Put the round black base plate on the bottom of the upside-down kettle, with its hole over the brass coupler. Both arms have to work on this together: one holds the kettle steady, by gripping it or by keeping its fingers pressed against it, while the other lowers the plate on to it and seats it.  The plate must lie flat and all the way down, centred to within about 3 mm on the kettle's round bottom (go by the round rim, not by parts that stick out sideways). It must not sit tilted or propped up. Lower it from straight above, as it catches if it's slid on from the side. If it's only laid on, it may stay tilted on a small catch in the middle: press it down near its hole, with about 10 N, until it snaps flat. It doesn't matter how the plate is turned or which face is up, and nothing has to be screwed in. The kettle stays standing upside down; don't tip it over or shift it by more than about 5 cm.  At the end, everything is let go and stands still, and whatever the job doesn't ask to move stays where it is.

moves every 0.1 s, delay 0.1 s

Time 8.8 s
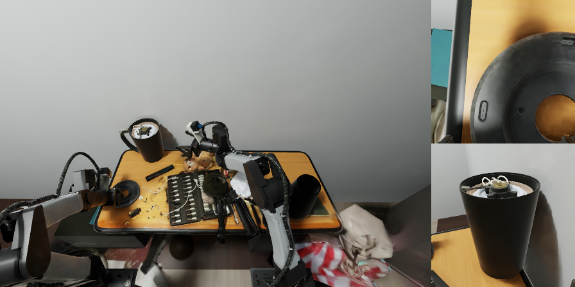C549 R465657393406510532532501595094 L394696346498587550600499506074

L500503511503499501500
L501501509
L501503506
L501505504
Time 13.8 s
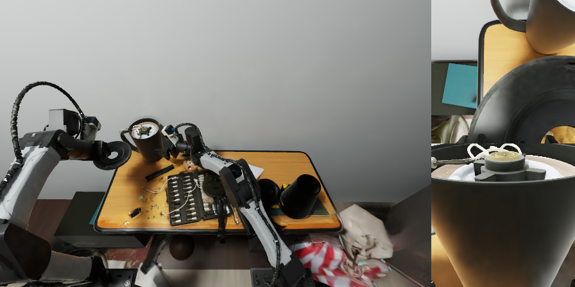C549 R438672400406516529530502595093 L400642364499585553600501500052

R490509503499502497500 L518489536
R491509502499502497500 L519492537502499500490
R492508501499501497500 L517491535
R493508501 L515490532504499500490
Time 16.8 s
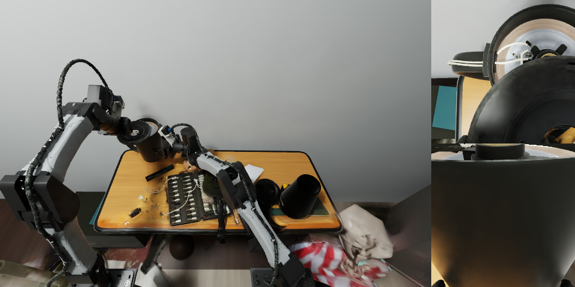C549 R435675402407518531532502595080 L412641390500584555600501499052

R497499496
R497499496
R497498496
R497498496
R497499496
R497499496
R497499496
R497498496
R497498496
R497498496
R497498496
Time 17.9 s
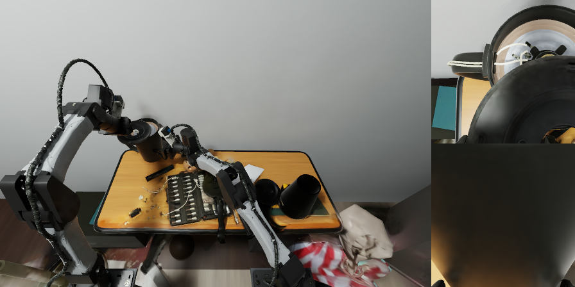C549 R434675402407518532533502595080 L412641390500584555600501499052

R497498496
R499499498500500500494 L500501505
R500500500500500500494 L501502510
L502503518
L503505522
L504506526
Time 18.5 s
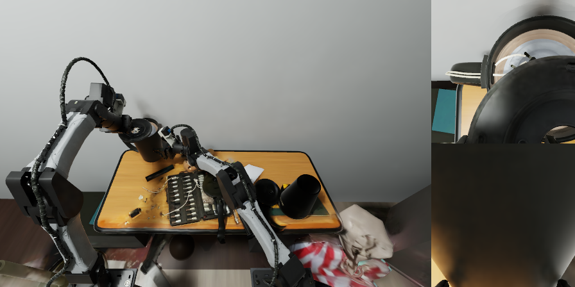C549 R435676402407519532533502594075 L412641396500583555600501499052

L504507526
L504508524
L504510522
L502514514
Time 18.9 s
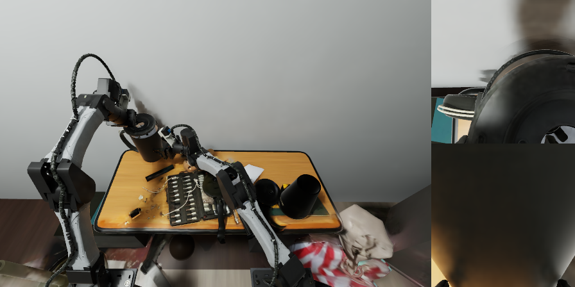C549 R435676402407519532533502594075 L414643405500583556600501498052

L501517509
L500516502
L500515501
L500515501
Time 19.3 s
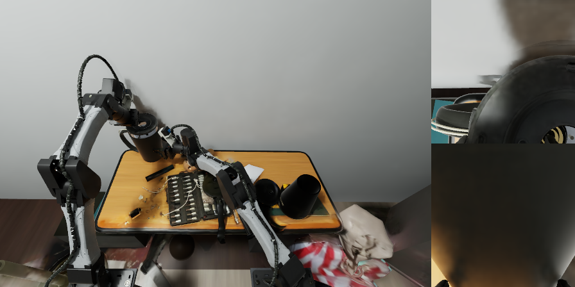C549 R435676402407519532533502594075 L414647407500584554600501499052

L500511501
L500505502
L500504501
L500504500
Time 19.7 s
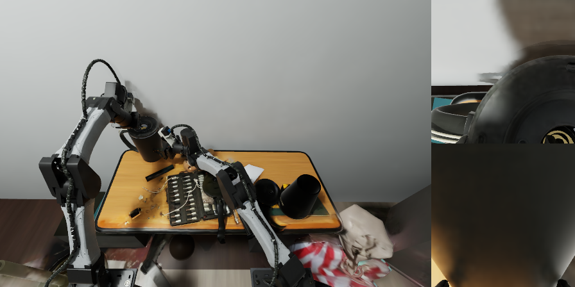C549 R435676402407519532533502594075 L414650408499584554600501499052

L500504499
R500499499500500500494 L501505498
R499499498500500500494 L500506498
R499499497 L500512496498501500490
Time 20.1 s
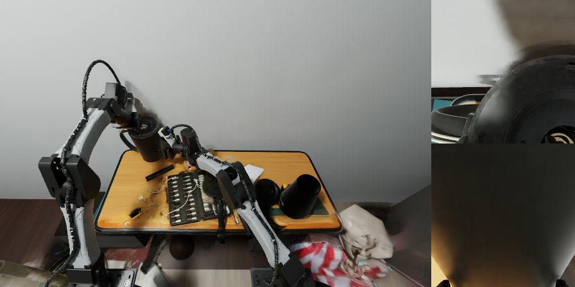C549 R435676402407519532533502594072 L414650408499584555600502499052

R499499497 L500518493495501500490
R499499497 L500522491493501500490
R499499497 L500527489491501501490
R498499496500499500495 L499532488490501501490
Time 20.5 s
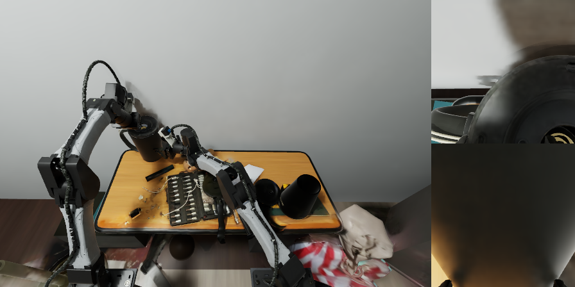C549 R435676402407519532533502594070 L414650409499583556600502499052

R498499494500499500495 L499537486488501501490
R498499494 L499540484486501501490
R498499494 L499541482485502501490
R498495495 L499544481484502502490
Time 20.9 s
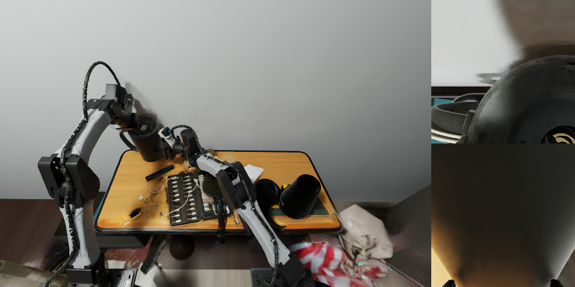C549 R435677402407519532533502594066 L413652408498584554600502500052

R498494496 L499547480483502502490
R497494496 L499547480483502502490
R497494495500499501494 L498549478482502502490
R497494494500499501494 L498552477481502503490
R496494492 L498553476480502503490
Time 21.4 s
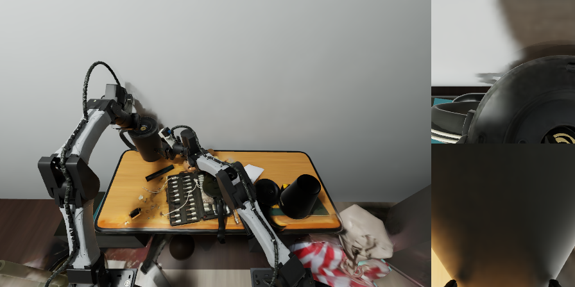C549 R435677402407519533534502594061 L413652408498584554600502500052

R496493492 L498556474479502503490
R496491493 L497558473478502503490
R496489494 L497559473478502503490
R496489494 L497559473478502503490
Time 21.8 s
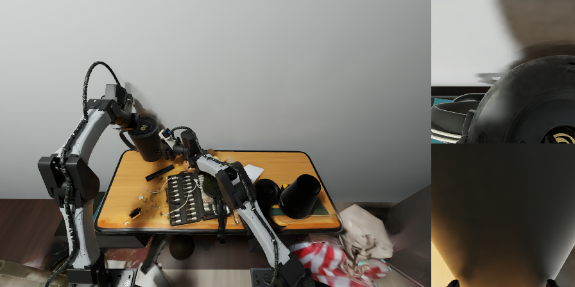C549 R435678401408520533534502594060 L413652408498584554600502500052

R496489494 L497559473478502503490
R496489494 L497559473478502503490
R496488494 L497559473478502503490
R496489494 L497559473478502503490
R496488495 L497559473478502503490
R496488495 L497559473478502503490
R496488495 L497559473478502503490
R496488495 L497559473478502503490
R496488495 L497559473478502503490
R496488495 L497559473478502503490
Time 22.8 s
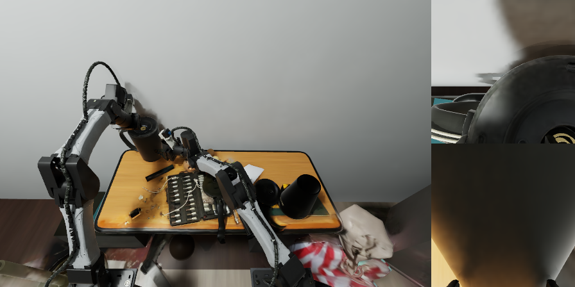C549 R435679401408520532534503594060 L413652408498584555600502500052

R496488495 L497559473478502503490
R496488496 L497559473478502503490
R496489497 L497559473478502503490
R496489497 L497559473478502503490
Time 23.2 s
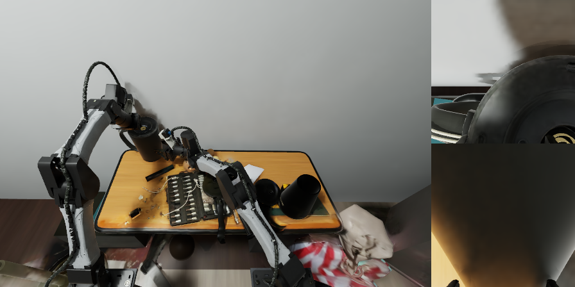C549 R435678401408520532534503594060 L413652408498584555600502500052

R496489498 L497559473478502503490
R496489497 L497559473478502503490
R496489498 L497559473478502503490
R496490498 L497559473478502503490
R496490497 L497559473478502503490
R496489498 L497559473478502503490
R496490497 L497559473478502503490
R496489497 L497559473478502503490
R496489498 L497559473478502503490
R496489497 L497559473478502503490
R496489497 L497559473478502503490
R496489497 L497559473478502503490
R496489498 L497559473478502503490
R496490497 L497559473478502503490
R496490498 L498548477482502503490
R496490498 L498538482486502502490
R496490498 L499528487490502501490
R496490498 L499518492494502500490
R496490498 L500511495497502500490
R496490498 L500502499500502499490
R497490498 L500503499500502499516
R497490498 L500503499500502499516
R497491498 L499503499500502500515
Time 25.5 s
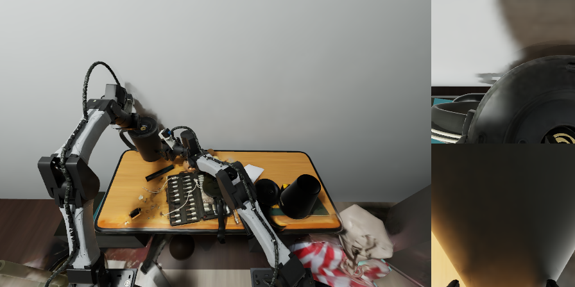C549 R434677400407520532533503594060 L413652408498584555600502500066

R499493500 L499503498
R503497505 L500503498
R505498506 L501503498
R505498506 L501504498
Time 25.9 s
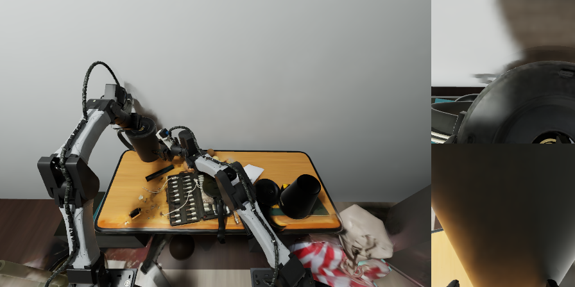C549 R433676398407519530531503595060 L413652408498584555600502501067

R505499506 L502503498
R505498506 L502496498
R505498506 L501489498
R511498504502502500533 L501475492
R518497502502502500533 L501466487
R519499503501502500517 L501478485497502499500
R533499507501504500500 L501485475495502500500
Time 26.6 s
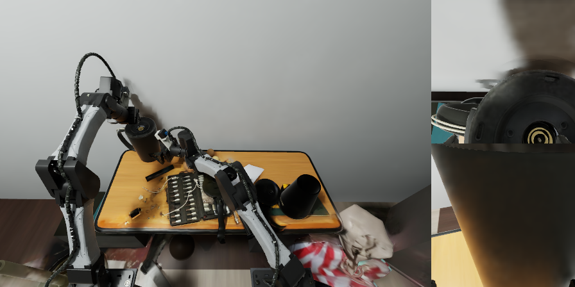C549 R432672394405518528528502596092 L413639408498580560600502501067

R544502508500505499500 L500492467493502500500
R543508510499505498500 L500493468494502500500
R547498514501506500500 L500480468498502499500
R550492514502506502500 L500473469
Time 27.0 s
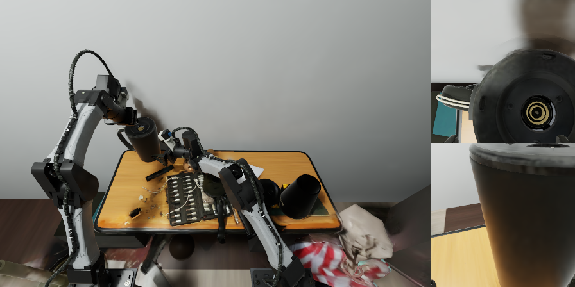C549 R438669391405517526527503596092 L412640402498584554600502501067

R546497511501506501500 L501477473
R543492511502505502500 L501483476
R540492511501505502500 L501489481
R539496510500505501500 L501493482498502500500
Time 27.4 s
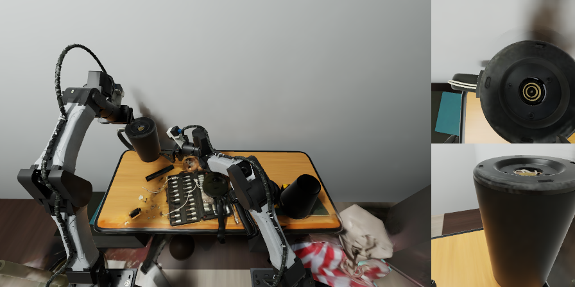C549 R448661389404512527527500596092 L412632396498583556600502501067

R533503513499505500500 L501494485
R531506514498506500500 L501494487
R529510514497506500500 L501494489
R529512513496506499500 L501493490
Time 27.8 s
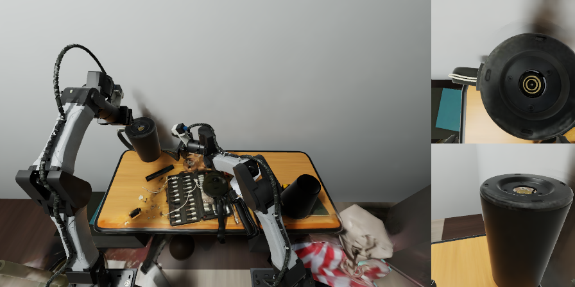C549 R452656388404509526526499596092 L412633395498584554600502501067

R529510515496506499500 L501493490
R528509516497506499500 L501493490
R527510515497506499500 L501493490
R526512515496506499500 L501493490
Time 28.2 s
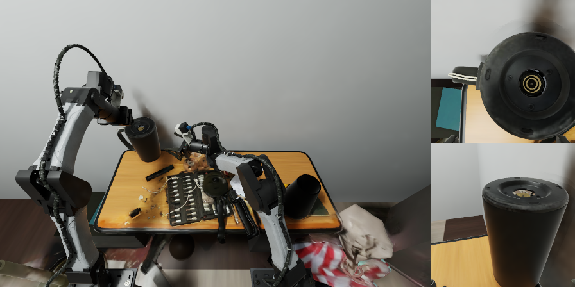C549 R455654388404508526526498597092 L412633395498584554600502501067

R526514515496507499500 L501493491
R525514516496507499500 L501493491
R523515516496507498500 L501494491
R522516517496507498500 L501493491
